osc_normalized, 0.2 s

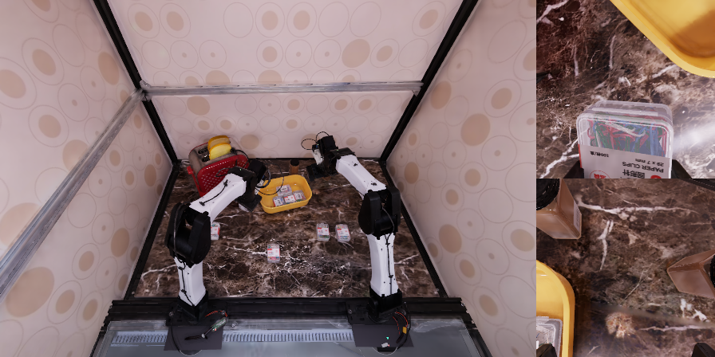R 534 -170 123, 47 7 -88, 26 -96 6, 83. L 374 150 121, 28 10 -96, -53 -81 -24, 52. Camera -140 57 880, 65 0 -76, 0 -100 -1

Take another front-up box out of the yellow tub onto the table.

[-0.008, 0.045, -0.005, 0.000, 0.007, 0.000, -0.74, -0.182, 0.153, -0.034, -0.002, 0.034, 0.341, 0.75]
